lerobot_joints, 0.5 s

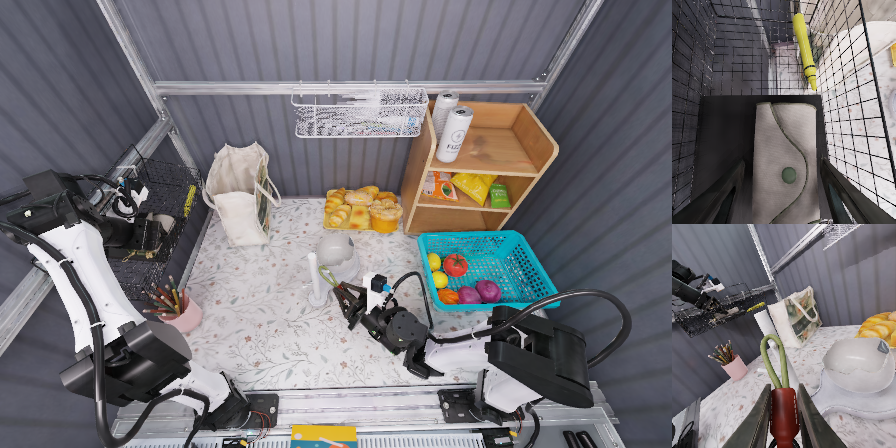R joints 62 95 24 75 18 21, 236 41 180, 71 70 8, 67 -64 -39, 25. L joints 39 95 114 -79 18 39, 324 499 310, 58 7 -81, -5 -99 -12, 72. Camera -59 55 792, 64 -1 -77, -2 -100 -1
{"right_j1.pos": 62.4, "right_j2.pos": 94.7, "right_j3.pos": 24.4, "right_j4.pos": 75.0, "right_j5.pos": 17.5, "right_j6.pos": 21.0, "right_grip.pos": 28, "left_j1.pos": 38.6, "left_j2.pos": 95.3, "left_j3.pos": 114.3, "left_j4.pos": -78.6, "left_j5.pos": 18.4, "left_j6.pos": 38.8, "left_grip.pos": 80}

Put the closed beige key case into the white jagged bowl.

{"right_j1.pos": 62.1, "right_j2.pos": 96.9, "right_j3.pos": 24.6, "right_j4.pos": 76.2, "right_j5.pos": 17.7, "right_j6.pos": 21.0, "right_grip.pos": 22, "left_j1.pos": 38.7, "left_j2.pos": 93.6, "left_j3.pos": 112.3, "left_j4.pos": -77.0, "left_j5.pos": 18.5, "left_j6.pos": 38.8, "left_grip.pos": 80}
